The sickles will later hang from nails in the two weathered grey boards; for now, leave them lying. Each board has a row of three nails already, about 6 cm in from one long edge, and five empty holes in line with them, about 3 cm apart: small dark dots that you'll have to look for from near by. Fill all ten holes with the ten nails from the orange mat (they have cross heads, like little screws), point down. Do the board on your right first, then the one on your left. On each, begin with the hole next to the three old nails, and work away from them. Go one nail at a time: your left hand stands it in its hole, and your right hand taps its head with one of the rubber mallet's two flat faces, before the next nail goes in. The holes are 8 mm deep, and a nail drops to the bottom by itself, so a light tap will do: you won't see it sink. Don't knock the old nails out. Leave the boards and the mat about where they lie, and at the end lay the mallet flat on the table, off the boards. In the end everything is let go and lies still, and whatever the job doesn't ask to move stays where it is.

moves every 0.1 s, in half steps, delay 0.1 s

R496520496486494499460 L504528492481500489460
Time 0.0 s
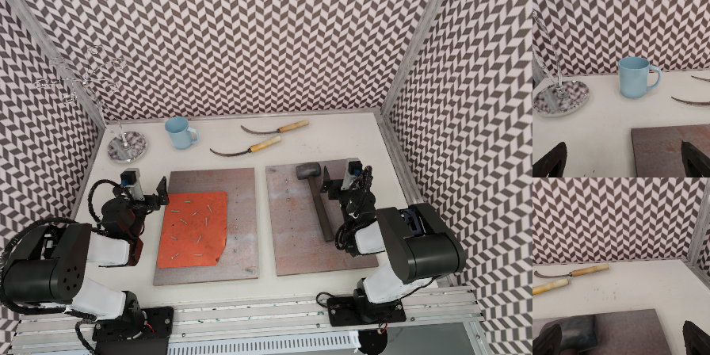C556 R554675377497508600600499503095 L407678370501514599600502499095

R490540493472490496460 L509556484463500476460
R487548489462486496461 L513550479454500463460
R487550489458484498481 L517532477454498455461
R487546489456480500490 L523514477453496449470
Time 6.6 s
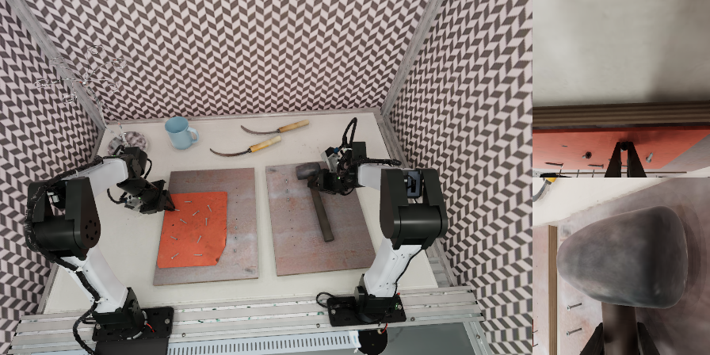C556 R534702377438572531578561515024 L420704356539592500502499600005

R498498500500498500476 L498476494500506502500
L498452496504510504496
R498472500500496496490 L522434503520530509496
R500448500502492492490 L547418515537548512496
R504412498509480476490 L575414528553564513496
R506382496520468463490 L584422531559570513496
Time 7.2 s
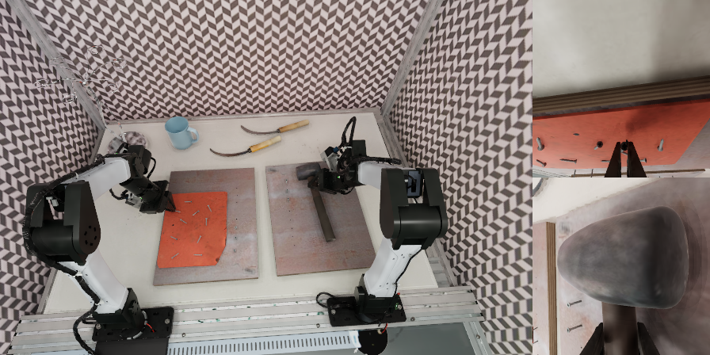C556 R535701375441576526580558514024 L426699355533594500522492597005

R510378497533454452490 L584438533561572513496
R516392493539444444490 L582448533561572513496
R525426483539440440490 L584448537563572514496
R531452478539438438490 L588444541567574512496
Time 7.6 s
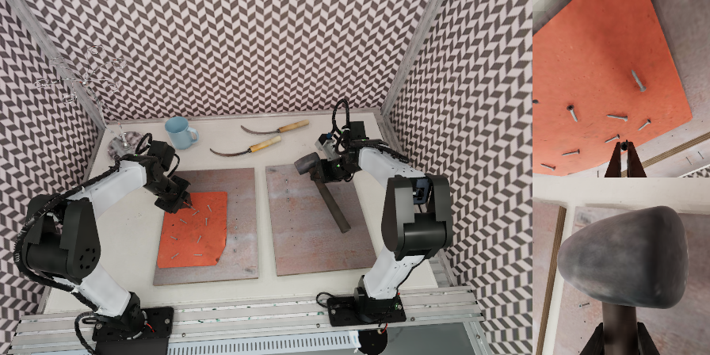C556 R536687375455586524585533541024 L440695354529595509557475578005

R533460480545438438490 L592442543572574510496
R533454492555438441490 L594442545572574510496
R530454496563436445490 L598442545574572510496
R528460502567438450490 L602440548576572508496
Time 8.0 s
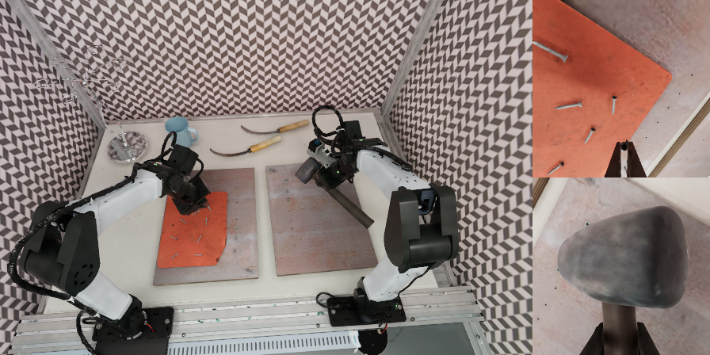C556 R540686369472592526572503569024 L454693355529593522583464542005

R527464514573438454490 L604436548578572506496
R525464523578438458490 L607430550580572504496
R522460531586438463490 L613426552584570503496
R518456537592438467490 L617426551586570503496
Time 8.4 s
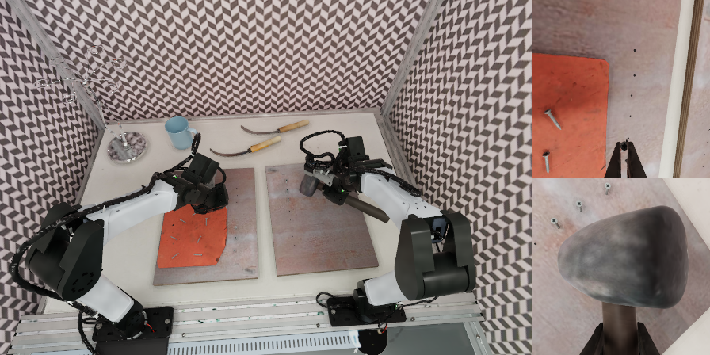C556 R543689363478589539544473586024 L468692356534587535593464498005

R518452543598438473490 L622430547586568503496
R517446549603438480490 L624434547586568501496
R511440553603440486490 L626444545586564501496
R501430552603442488490 L626450541586562499496
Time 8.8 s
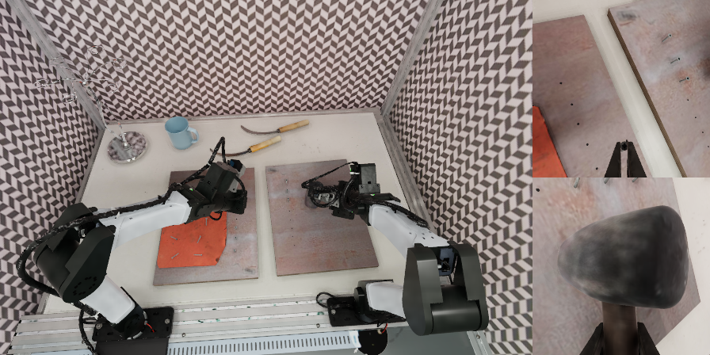C556 R548695360473578557516446582024 L484691358545576547586476455005

R493418556593450491490 L627460529578556496496
R489410555585458493490 L627466519571550492496
R487406555570470496490 L616478500553540489496
R489414547556480497490 L605488486537532486496
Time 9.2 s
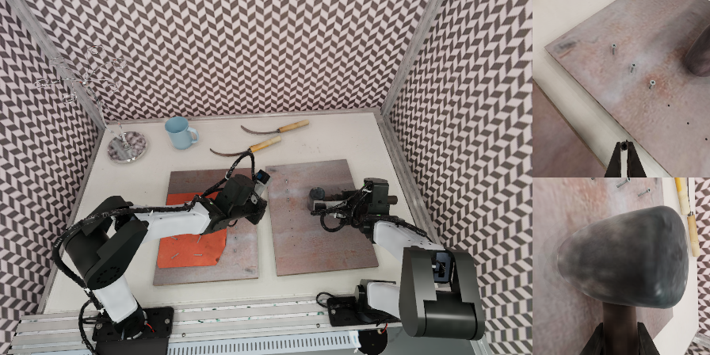C556 R548694362462563568500426568024 L499697356555567550571494429005

R492426540542488498490 L585486485527524483496
R496436534534492500490 L571484488521518483496
R498442530530496500490 L552470501517510483496
R498442530530496502490 L536470504513506487496
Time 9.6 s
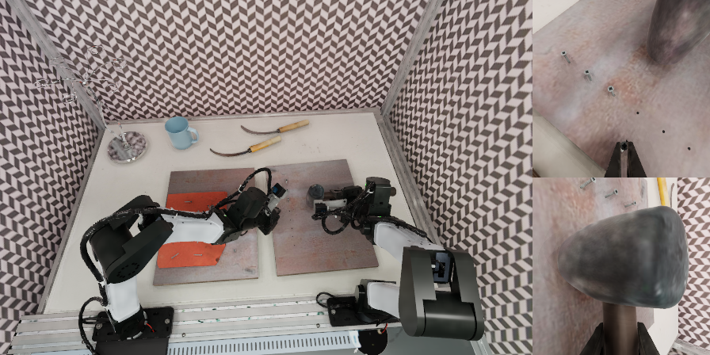C556 R547692363460559570497423563024 L508701352561562549564498423005

R500446530528498502490 L526470507509504488496
R501450526526498499490 L524470507509504488496
R501460522520500499490 L524470507509506488496
R501470516516500499490 L524470507509504488496
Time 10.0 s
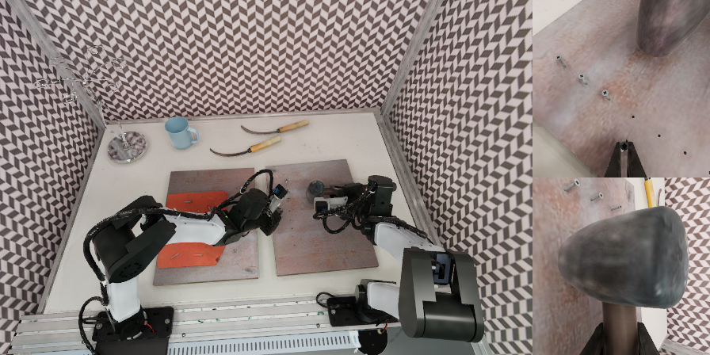C556 R547687365459552574497417556024 L508700352561562549563498423005

R501484510508500498490 L522472507509504490496
R502492506 L520472507507504490496
L518474507506504492496
L514480505504502494496
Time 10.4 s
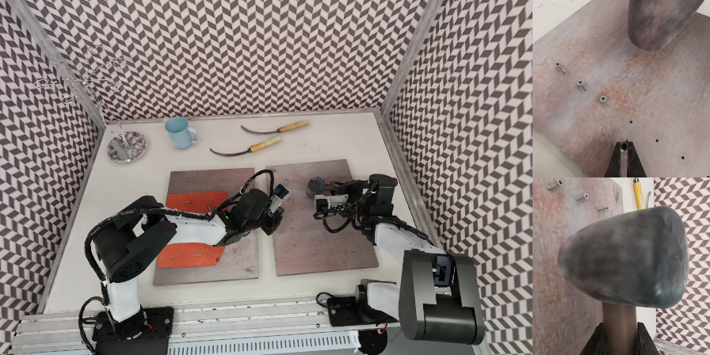C556 R547685366458550576497415553024 L509699353563559550563499422005

L510484505
L508488502
L504494500
hold
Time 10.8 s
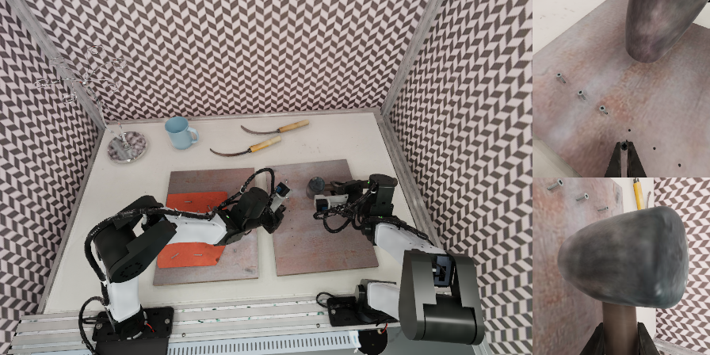C556 R547685366458550576497415553024 L511697353565557550562499422005

hold
hold
hold
R500504498
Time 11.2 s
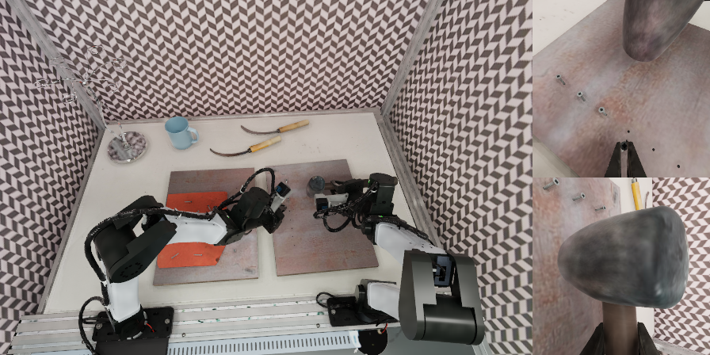C556 R547685367458549577497415553024 L511697353565557550562499422005

R500504498
hold
hold
hold
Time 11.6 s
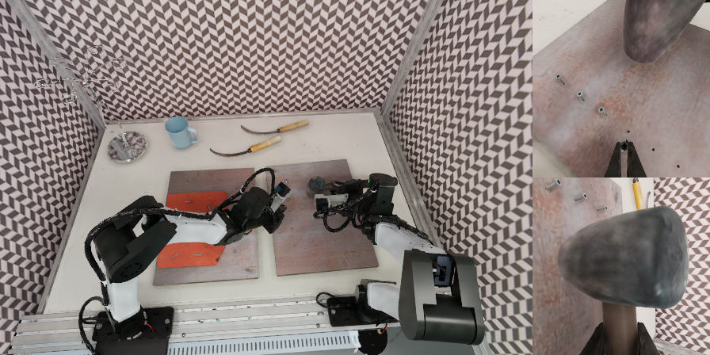C556 R547685367458550576497415553024 L511697353565557550562499422005

hold
L510506503
L520510505500502500496
L526516505
L524528505498502502496
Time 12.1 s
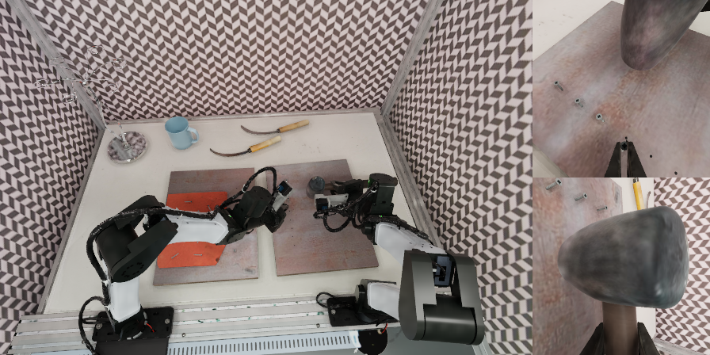C556 R547685367459550576497416553024 L514696354566556550561499421005

L514526503
L508518502
L502510502
L502508502
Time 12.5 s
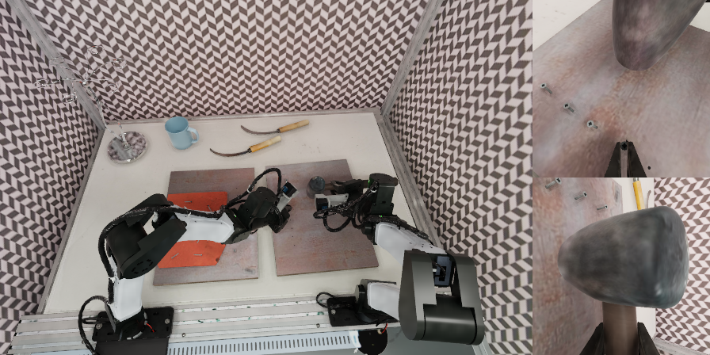C556 R547685367459550576497416553024 L515699354566557549561499421005

L502508502
L500508502
L500508500
L500504500
hold
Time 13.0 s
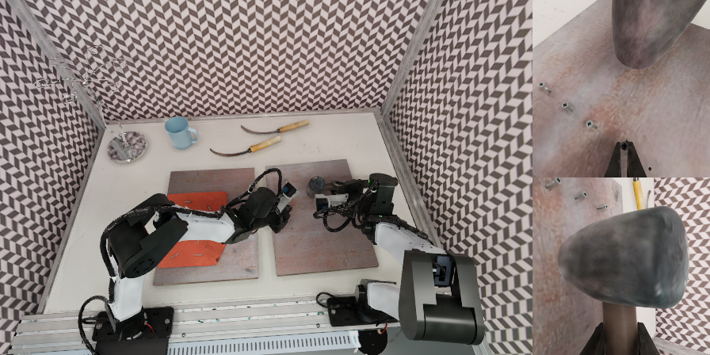C556 R547685367459550576497416553024 L515700354565558549561499421005

hold
hold
hold
hold
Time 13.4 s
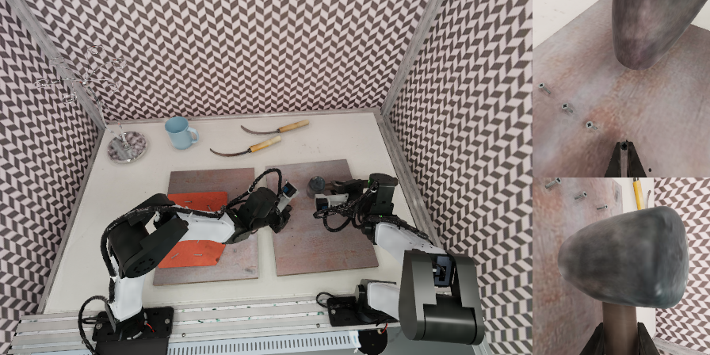C556 R547685367459550576497416553024 L516700354566557549561499421005

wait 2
L498504500504506506496
L498504500509510511496
L498506500509510511496
L498508502508506508496
L498510502504504506496
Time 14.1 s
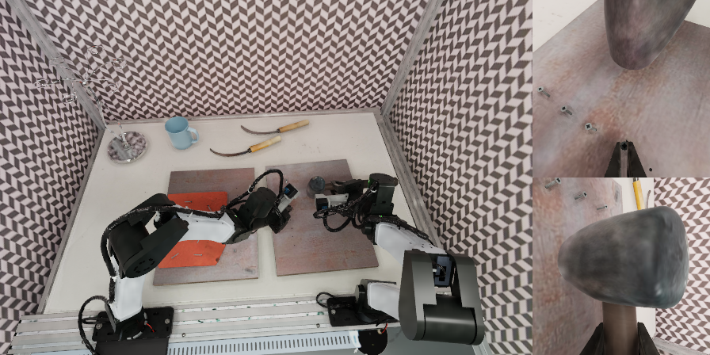C556 R547685367459550576497416553024 L516700354566557549558503419005

L498510502
L500508502
L498510502
L498510502
